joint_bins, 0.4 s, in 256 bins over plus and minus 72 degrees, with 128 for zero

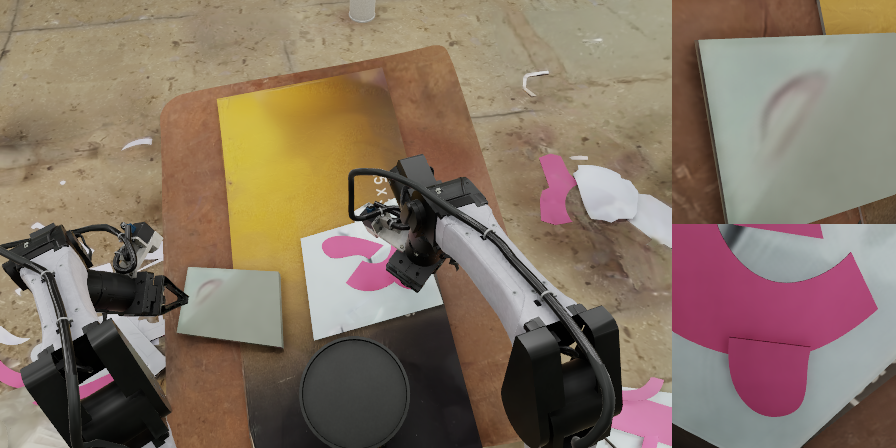R joints 15 118 104 -66 6 -33, 427 -93 287, 20 -5 -98, 72 -68 18, 60. L joints 31 133 114 -79 38 47, 415 327 257, 23 -56 -79, -28 -82 50, 53. Camera 21 76 1038, 56 -4 -83, -8 -100 0

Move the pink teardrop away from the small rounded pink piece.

128 128 128 128 127 128 166 128 128 128 128 128 128 148
